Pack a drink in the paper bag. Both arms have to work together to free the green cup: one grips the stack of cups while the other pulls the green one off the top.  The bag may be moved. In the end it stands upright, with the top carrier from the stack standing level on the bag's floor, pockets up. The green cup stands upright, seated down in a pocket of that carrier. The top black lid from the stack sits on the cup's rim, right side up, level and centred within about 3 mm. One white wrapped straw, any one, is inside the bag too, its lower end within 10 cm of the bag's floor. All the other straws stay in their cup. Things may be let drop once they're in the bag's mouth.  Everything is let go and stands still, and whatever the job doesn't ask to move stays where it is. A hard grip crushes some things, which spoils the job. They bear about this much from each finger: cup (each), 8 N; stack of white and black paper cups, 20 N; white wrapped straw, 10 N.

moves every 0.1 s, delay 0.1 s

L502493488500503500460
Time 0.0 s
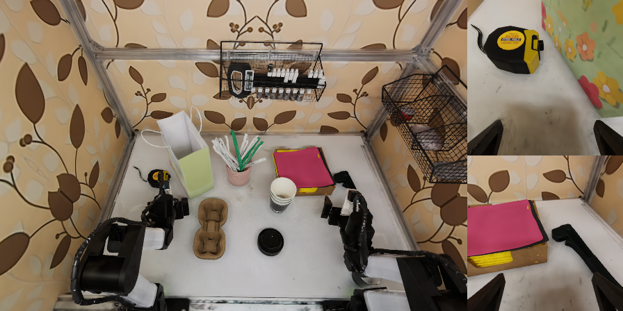C551 R597696354516525595599500484094 L437716359487563577599501516095

L504486477500507500460
L509478469500510500460
L513472469501511500480
L518476470499510500490
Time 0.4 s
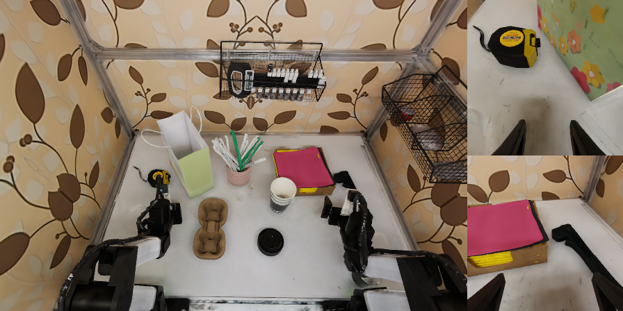C551 R597696354516525595599500484094 L439711353492562578599500511041

L521482467496509501500
L524487467493508501500
L524488468493506501500
L522486471493502502500
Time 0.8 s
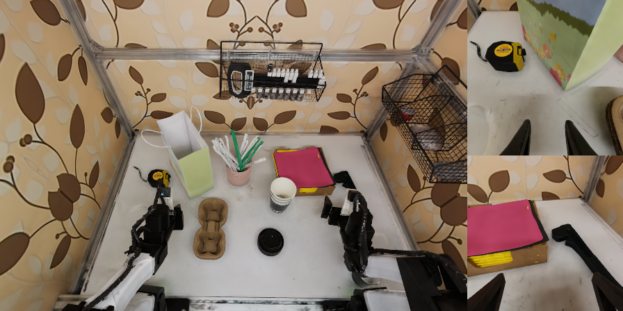C551 R597696354516525595599500484094 L446701345501560580600499500036

L521480476495499502500
L521475480497497501500
L519475481498495501500
L520478481499494501500
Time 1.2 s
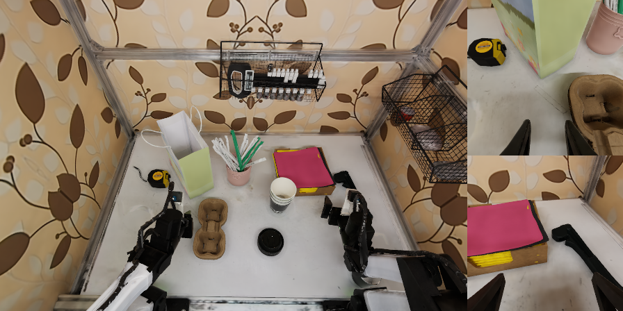C551 R597696354516525595599500484094 L457696337506563577600499492036

L520478482500493501500
L521481484501492501500
L521484486501491501500
L509489492502490501500
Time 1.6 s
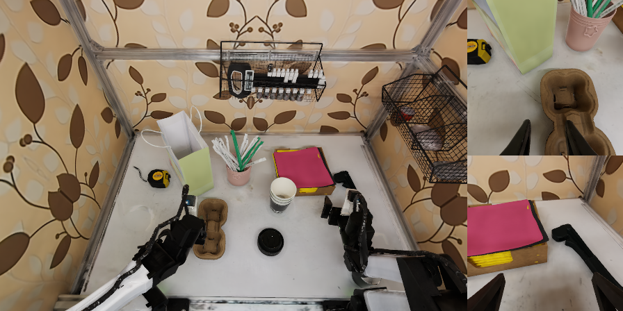C551 R597696354516525595599500484094 L469691331509565576599499489036

L506495494502490501500
L505497495503491501500
L512496495504494500500
L508493498504495500500
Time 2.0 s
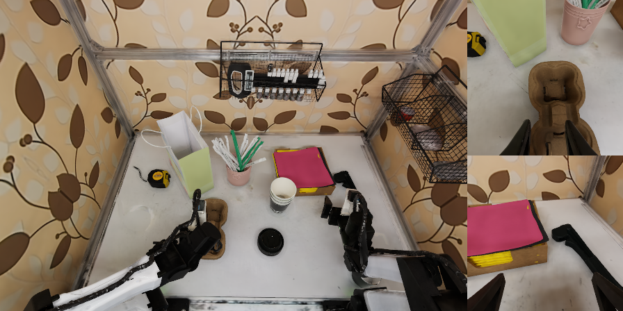C551 R597696354516525595599500484094 L474693327505567574600501492036

L503494502505494499500
L502495503505494499500
L503498503505496499500
L504498503505497499500
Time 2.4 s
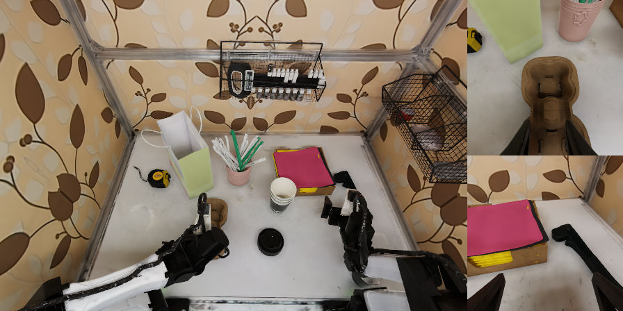C551 R597696354516525595599500484094 L477695326504567574600501494036

L503499503505497499500
L502502502504497500500
L501505502503497501500
L500503502503497501500
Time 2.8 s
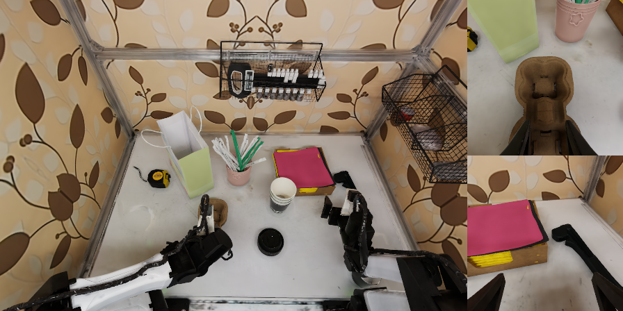C551 R597696354516525595599500484094 L479696326505566575600499494036

L498500502504498501500
L497498502504498501500
L496497502504498501500
L496496502504498501500
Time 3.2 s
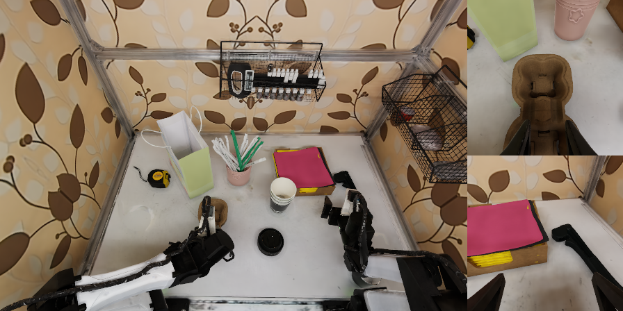C551 R597696354516525595599500484094 L480697326505566575600499494036

L496496502503498502500
L496497502503498501500
L497497501
L498498500
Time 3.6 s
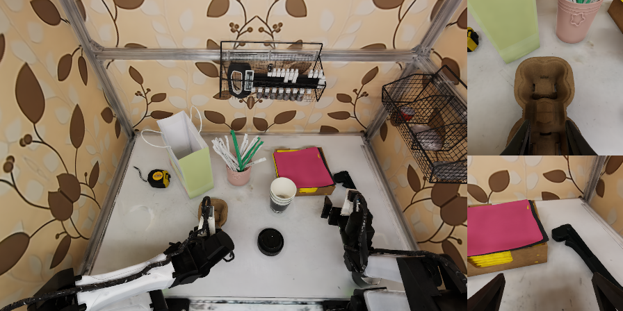C551 R597696354516525595599500484094 L479697326503564576600500495036

hold
hold
hold
hold
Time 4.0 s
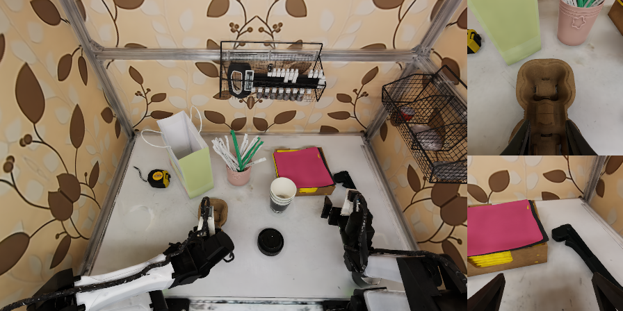C551 R597696354516525595599500484094 L479696326503563577600500496036

hold
L499504507
L498506514499499501500
L499510518
L503513518
L506510511
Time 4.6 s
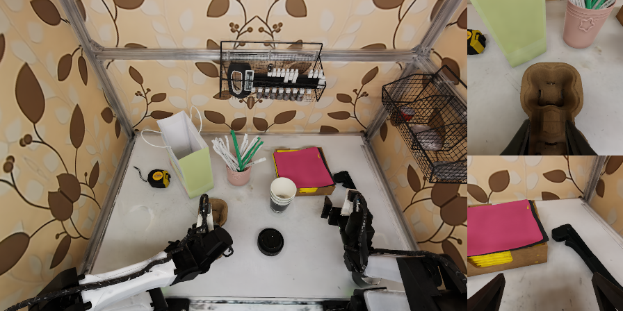C551 R597696354516525595599500484094 L477698330499563578600501500036

L507509506499503499500
L508508504499503498500
L506511503499503499500
L505513502498502499500
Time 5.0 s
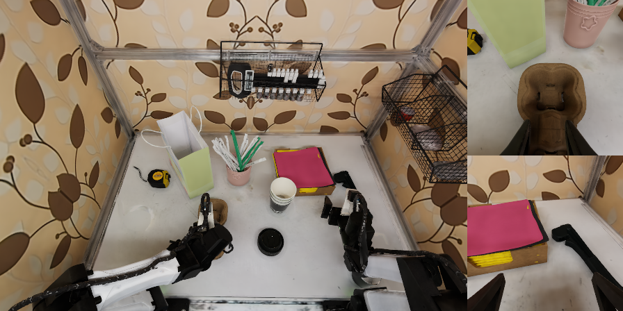C551 R597696354516525595599500484094 L478700331500563578600501499036

L504509502
L505508502
L504509502
L504509502
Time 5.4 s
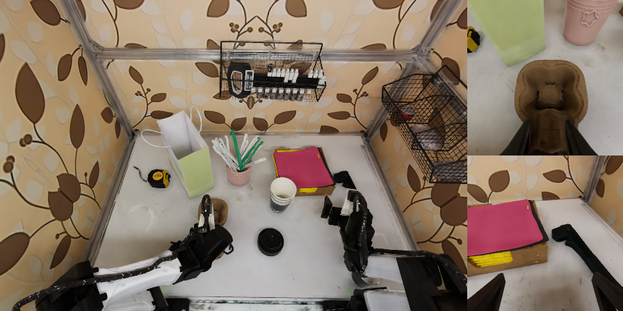C551 R597696354516525595599500484094 L478702331500563578600501499036

L503510501
L504510502
L504510501
L504508502
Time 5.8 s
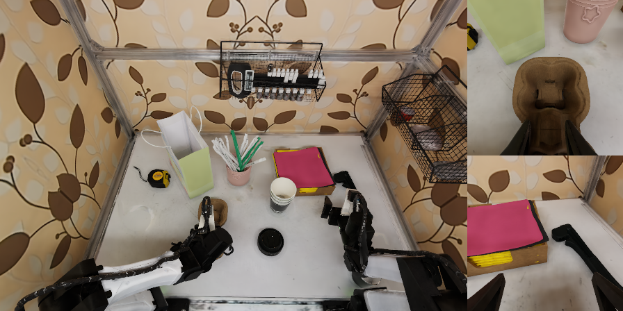C551 R597696354516526595599500484094 L478704331500563578600501499036

L504504502
L504503502
L503503501
L503504501
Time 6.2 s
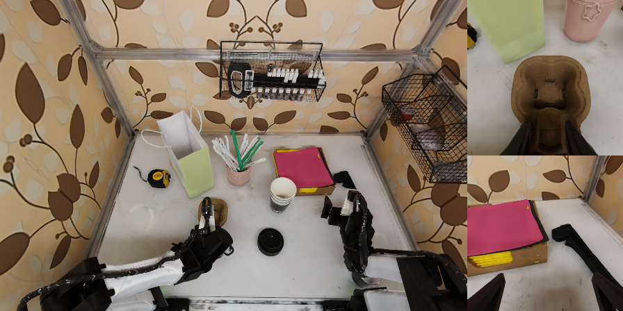C551 R597696354516526595599500484094 L478705332500563578600501499036

L502503501
L502503501
hold
hold
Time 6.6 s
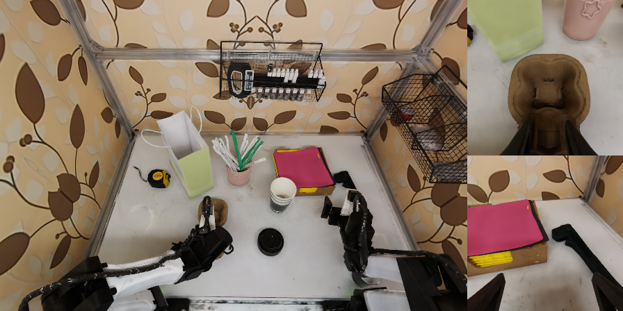C551 R597696354516526595599500484094 L479706332501564577600500498036

hold
hold
hold
L499499500501500500485
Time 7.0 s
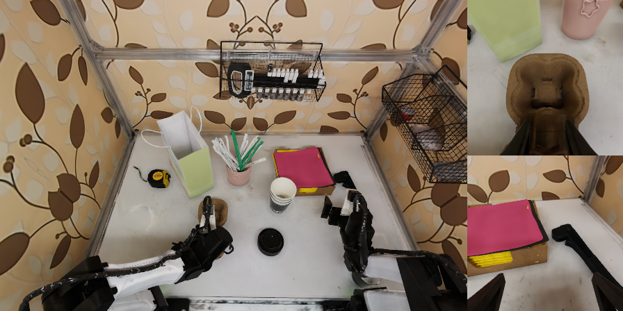C551 R597696354516526595599500484094 L479706332502564577600500497036

L500499500500500500485
L499499500500500500491
hold
hold
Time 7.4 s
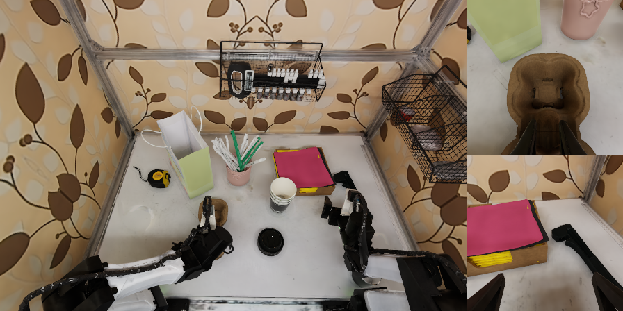C551 R597696354516526595599500484094 L479706332502564577600500497024

hold
L500496499500500500507
L500492499
L500488500
L501484500
L502486501
L503489502
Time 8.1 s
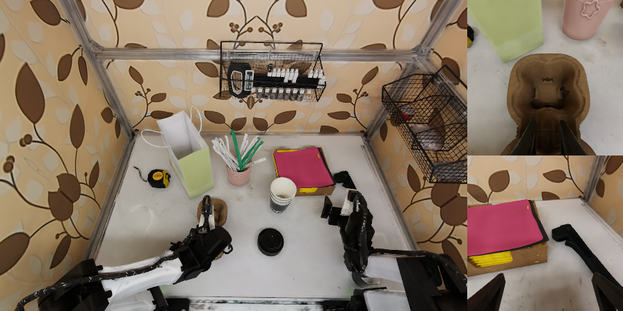C551 R597696354516526595599500484094 L478704331502564577600501497024

L502493501
L503493501
L503493502
L504492502
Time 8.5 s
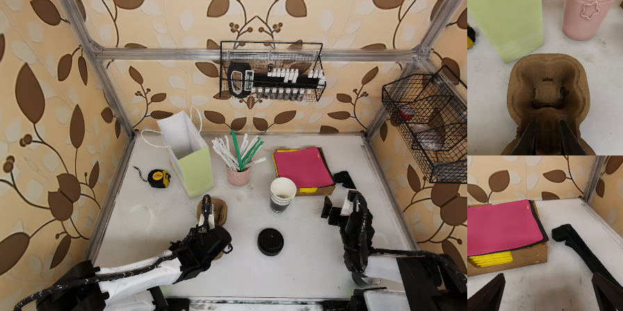C551 R597696354516526595599500484094 L478704331501565576600501497024

L504493502
L503495501
L501498500
hold
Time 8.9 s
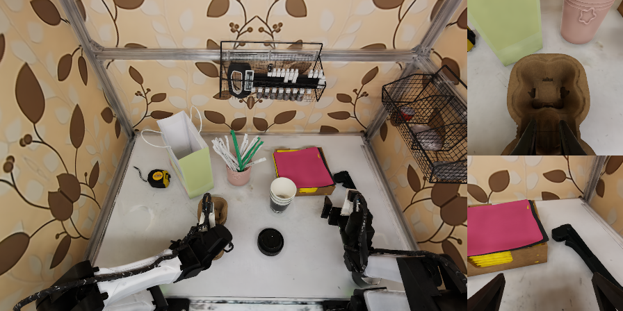C551 R597696354516526595599500484094 L479702332502564577600501497024

hold
L500485500
L500471500
L501451500501498500500
L500442498500497501500
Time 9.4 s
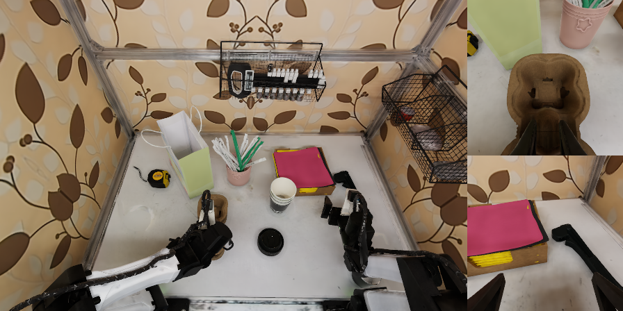C551 R597696354516526595599500484094 L479696333503563577600499497024

L496440496498494503500
L491441495497492506500
L485443497497489507500
L482445498497488509500
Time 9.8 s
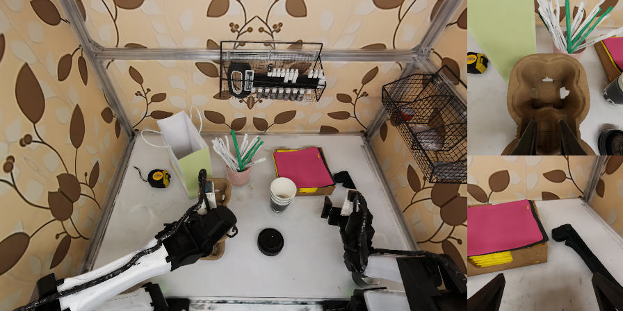C551 R597696354516526595599500484094 L483671334504561579600492501024

L478449502496487510500
L476448504496486510500
L470450511496485509500
L463452517497483509500
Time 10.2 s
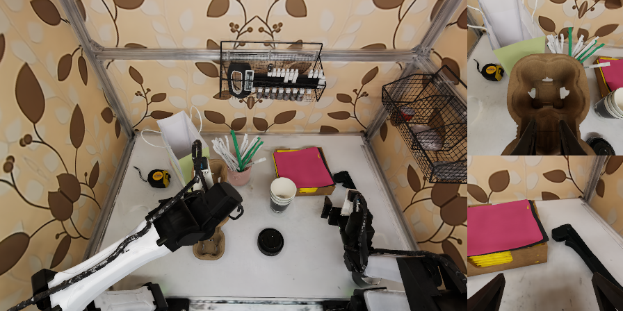C551 R597696354516526595599500484094 L481648335496561579599492511024

L460466522496484509500
L464477524496486509500
L470490527495488509500
L475496531495491509500
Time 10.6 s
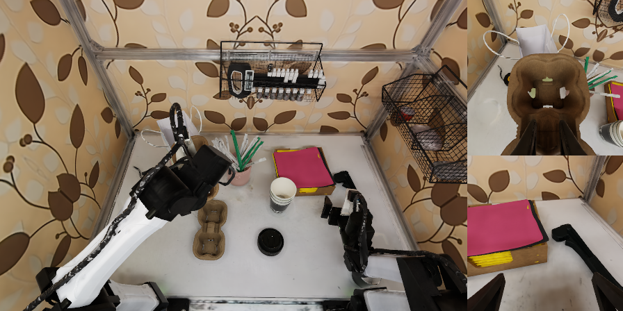C551 R597696354516526595599500484094 L470632343481561577595492529024

L480501536495492507500
L483503539495494506500
L488506541496495504500
L490508543496495503500
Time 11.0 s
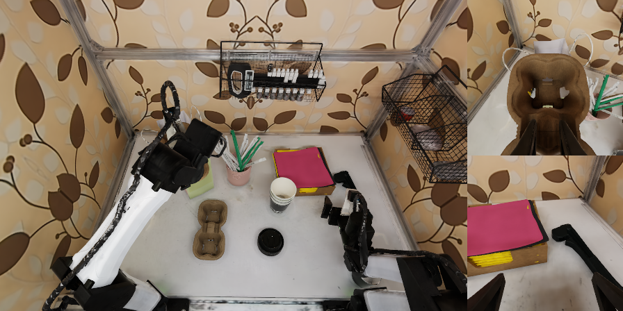C551 R597696354516526595599500484094 L462629353469561573591498541024

L493509546497496502500
L495509548498496501500
L499509535
L500510532499498500500
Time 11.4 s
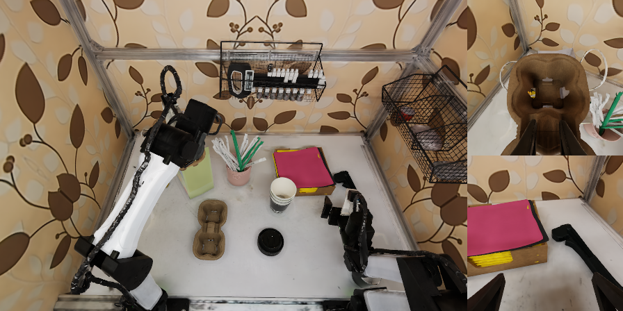C551 R597696354516526595599500484094 L458630366463562569588500547024

L500509529
L498508532500498500500
L499509525
L501509523499499500500
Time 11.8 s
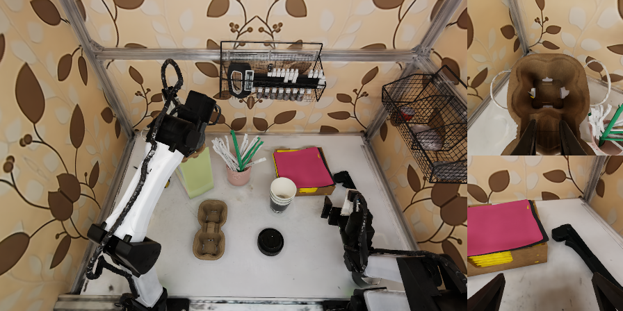C551 R597696354516526595599500484094 L457631373461562568587500550024

L501509520
L500508520499499500500
L500510518
L501511518498499501500
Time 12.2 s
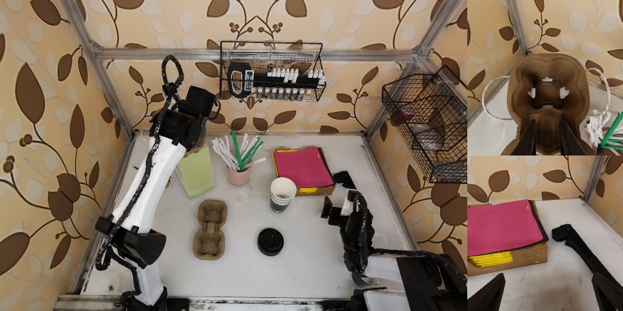C551 R597696354516526595599500484094 L457632378461562568586499551024

L500512515497499501500
L499512515497499501500
L498512514497499501500
L499513511497499501500
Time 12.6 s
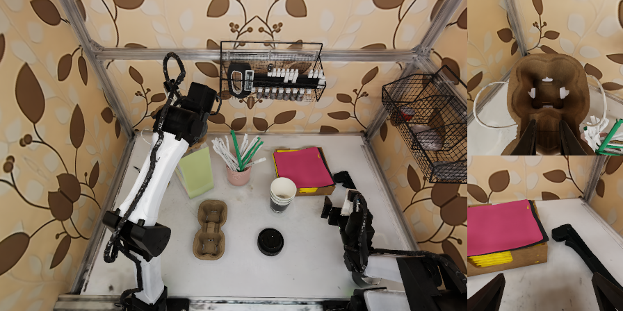C551 R597696354516526595599500484094 L457632381460562568585498552024

L500512508496500501500
L500512506496500501500
L500511505497500501500
L500512505497500501500
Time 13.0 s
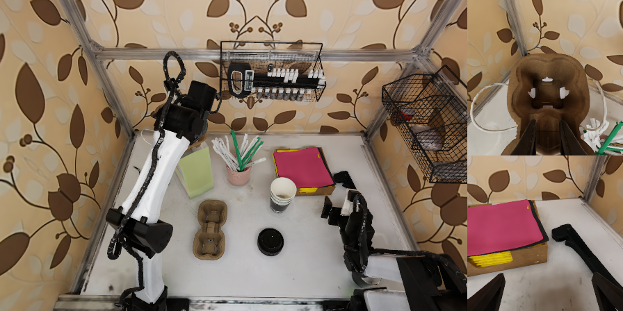C551 R597696354516526595599500484094 L457632382460562568585498552024

L499512505497500501500
L500512505497500501500
L500510504497500501500
L502507504
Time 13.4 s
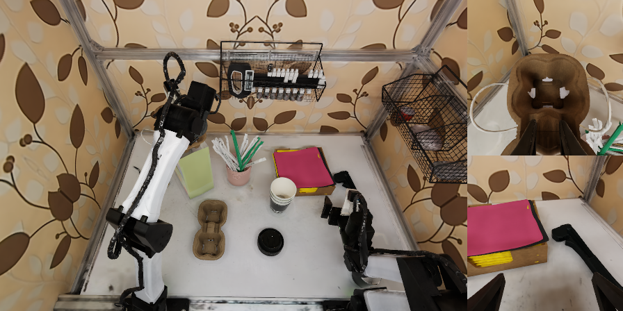C551 R597696354516526595599500484094 L456634383459563566585499553024

L501503502
hold
L499496499
L499496498
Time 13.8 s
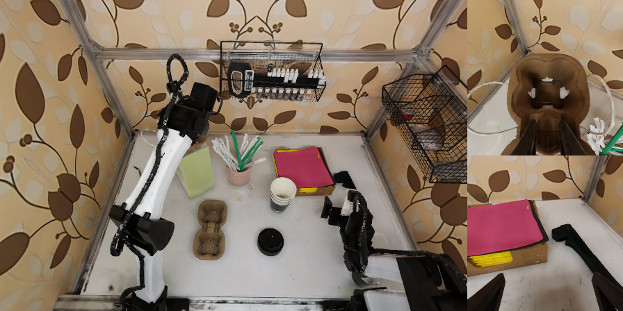C551 R597696354516526595599500484094 L457636384459564565585501553024

L499496498
L499496498
L499496499
L499496499
L499496498
L499498499
L499499499
L499498499
R494487500497493500500 L496502507
R488474500494486501500 L493505515502500501500
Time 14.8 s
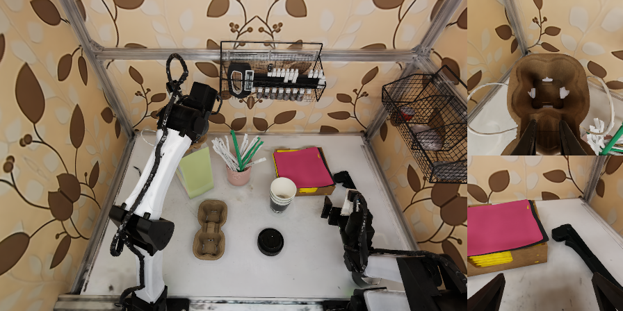C551 R597696354515526595599500484094 L456635384459564565585501553024

R482461501492480501500 L491509522
R476462502489476500500 L493514527
R470479498482473498500 L496519527500500499500
R467490495478472497500 L498525528498500498500
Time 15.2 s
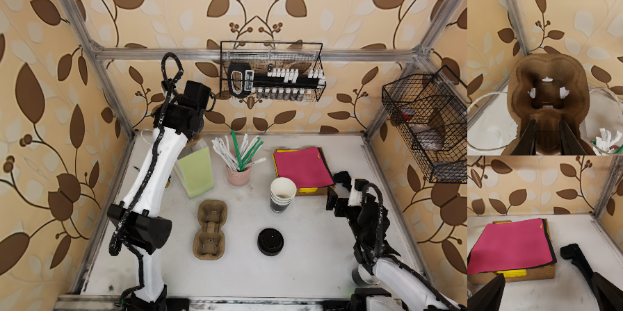C551 R594679356501524597600501499094 L452636388457562566584501554024

R464489493479471497500 L502533523497501498500
R462481492482471497500 L504533517497501497500
R461479493484471496500 L505528510
R461481493484472495500 L505520507502501498500
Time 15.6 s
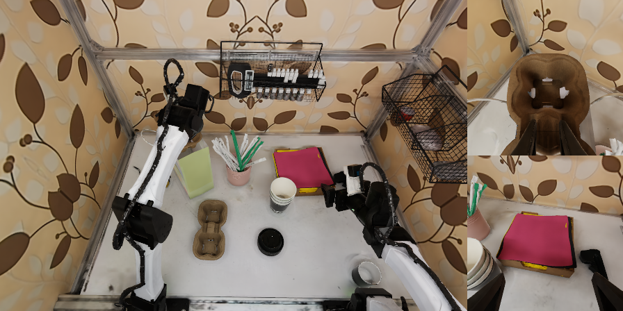C551 R585671357477539589597499525094 L451646392457566561584504554024

R459484492484472495500 L503513505504501498500
R457485491485472494500 L502504503506501497500
R455488491486472494500 L502497503507500497500
R455491492487472493500 L502496503507500497500
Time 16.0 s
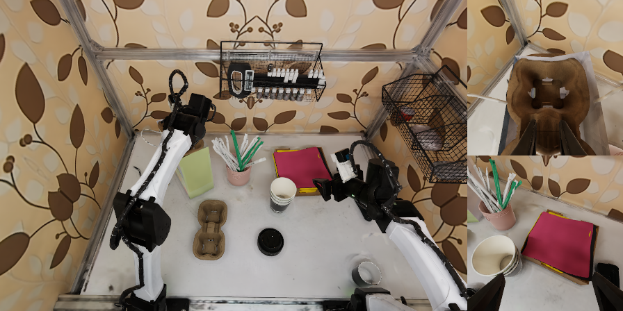C551 R575662359459551576588499548094 L451655393458568560584506553024

R455497492487473493500 L502499503506500498500
R456500491487473492500 L502503502505500498500
R458506490488474492500 L501502502505500498500
R461509490489474491500 L501501502505500498500
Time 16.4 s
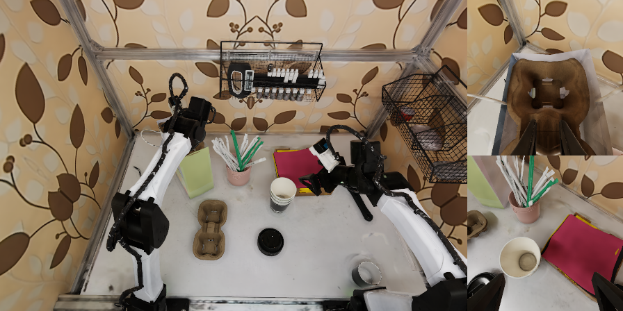C551 R561660361446562558572498569094 L451657393458568561584504553024

R466515489490475491500 L501499502505500498500
R471517490491477492500 L501498501505500498500
R478515489493480494500 L501498501505500498500
R484514489494484495500 L501497501504500498500
